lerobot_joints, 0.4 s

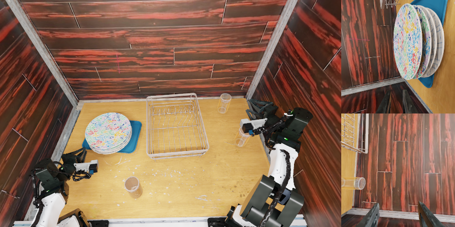R joints -36 79 59 9 -66 -100, 383 -396 335, 86 50 -8, 7 5 100, 56. L joints 27 51 14 14 39 105, 293 339 156, 92 -23 -30, -29 8 -95, 17. Camera -110 -69 898, 64 0 -77, -2 -100 -2
{"right_j1.pos": -36.5, "right_j2.pos": 79.2, "right_j3.pos": 59.4, "right_j4.pos": 9.1, "right_j5.pos": -66.0, "right_j6.pos": -99.9, "right_grip.pos": 60, "left_j1.pos": 27.0, "left_j2.pos": 51.1, "left_j3.pos": 14.3, "left_j4.pos": 14.1, "left_j5.pos": 39.3, "left_j6.pos": 104.9, "left_grip.pos": 18}

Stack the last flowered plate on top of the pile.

{"right_j1.pos": -36.5, "right_j2.pos": 79.2, "right_j3.pos": 59.4, "right_j4.pos": 9.1, "right_j5.pos": -66.0, "right_j6.pos": -99.9, "right_grip.pos": 61, "left_j1.pos": 29.7, "left_j2.pos": 40.9, "left_j3.pos": 21.4, "left_j4.pos": -5.8, "left_j5.pos": 42.9, "left_j6.pos": 108.1, "left_grip.pos": 17}
